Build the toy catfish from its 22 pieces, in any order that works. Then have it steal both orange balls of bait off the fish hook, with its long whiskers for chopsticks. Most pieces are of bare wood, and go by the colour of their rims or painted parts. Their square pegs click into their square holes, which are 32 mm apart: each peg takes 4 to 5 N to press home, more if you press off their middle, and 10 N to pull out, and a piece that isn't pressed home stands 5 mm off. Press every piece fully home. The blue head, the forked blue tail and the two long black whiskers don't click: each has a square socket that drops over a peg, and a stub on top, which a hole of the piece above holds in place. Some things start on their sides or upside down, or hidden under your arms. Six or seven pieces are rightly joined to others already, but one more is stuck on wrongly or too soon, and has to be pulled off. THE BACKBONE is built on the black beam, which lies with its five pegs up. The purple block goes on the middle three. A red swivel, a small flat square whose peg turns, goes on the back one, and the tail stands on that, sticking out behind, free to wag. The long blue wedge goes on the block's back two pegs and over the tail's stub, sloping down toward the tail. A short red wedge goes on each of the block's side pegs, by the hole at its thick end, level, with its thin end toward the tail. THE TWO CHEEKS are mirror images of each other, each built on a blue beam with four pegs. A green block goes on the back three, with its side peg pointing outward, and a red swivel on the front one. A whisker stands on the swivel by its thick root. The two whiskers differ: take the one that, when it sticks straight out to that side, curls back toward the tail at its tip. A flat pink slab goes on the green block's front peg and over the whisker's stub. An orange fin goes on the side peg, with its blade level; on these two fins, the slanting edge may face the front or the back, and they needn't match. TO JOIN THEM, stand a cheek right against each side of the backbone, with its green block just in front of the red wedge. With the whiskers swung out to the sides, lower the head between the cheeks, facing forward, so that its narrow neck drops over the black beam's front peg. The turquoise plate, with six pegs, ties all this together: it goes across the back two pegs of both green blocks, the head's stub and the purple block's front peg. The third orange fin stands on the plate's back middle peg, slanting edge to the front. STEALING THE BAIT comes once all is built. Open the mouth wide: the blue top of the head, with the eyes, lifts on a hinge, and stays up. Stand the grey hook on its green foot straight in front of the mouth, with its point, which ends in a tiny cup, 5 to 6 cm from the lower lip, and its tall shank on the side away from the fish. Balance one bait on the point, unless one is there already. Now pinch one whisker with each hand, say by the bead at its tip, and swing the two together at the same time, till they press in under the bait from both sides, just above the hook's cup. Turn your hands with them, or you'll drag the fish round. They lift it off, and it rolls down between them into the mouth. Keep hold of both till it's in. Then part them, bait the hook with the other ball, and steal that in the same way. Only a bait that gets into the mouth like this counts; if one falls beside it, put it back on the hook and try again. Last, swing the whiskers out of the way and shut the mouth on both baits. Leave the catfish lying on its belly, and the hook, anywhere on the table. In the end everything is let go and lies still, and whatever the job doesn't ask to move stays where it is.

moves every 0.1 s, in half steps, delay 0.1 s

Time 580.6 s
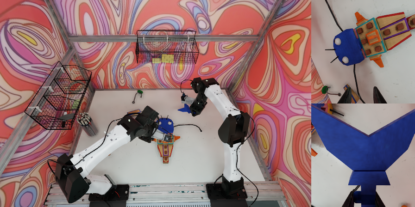C551 R551684373484598491558517580025 L496673344540581543457558431030

R338438386479492581490 L512450531583558502500
R331440401482492585490 L514456531581552507500
R344464424485492578490 L527492541557536507500
R360486440488492572490 L536526548533522506500
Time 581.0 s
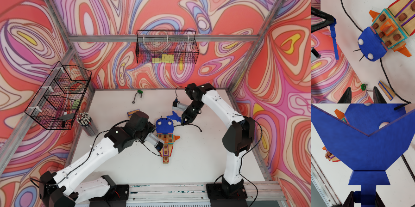C551 R532682356458588477545542579025 L496667346550566556444574463030

R396504470494498555490 L533530542517512504500
R425510493503502540490 L524528529510506503500
R449498512507504527490 L516512516508504499500
R464492518507504521490 L512508513506504499500
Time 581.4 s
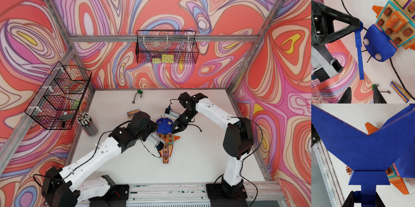C551 R522689350447579470536553576025 L499670350551564558441575469030

R472480517506504517490 L509512509
R477480513504504516490 L509514507
R481482508502504514490 L509514507
R483482506502502514490 L509514507
